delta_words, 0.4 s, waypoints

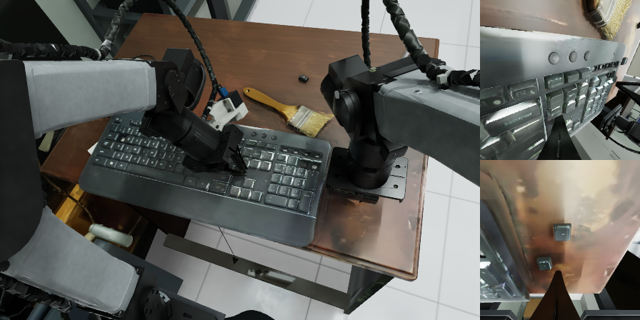R 100 525 201, 1 100 -6, 95 -2 -30, 0. L -88 521 265, 51 85 -13, 81 -52 -25, 0. Camera 547, -15 87 48, 98 17 0

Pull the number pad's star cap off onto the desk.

R left 5 up 22 away 9 tipaway 4 ccw 3 open 34 L left 3 down 14 near 5 tipnear 2 tipleft 2
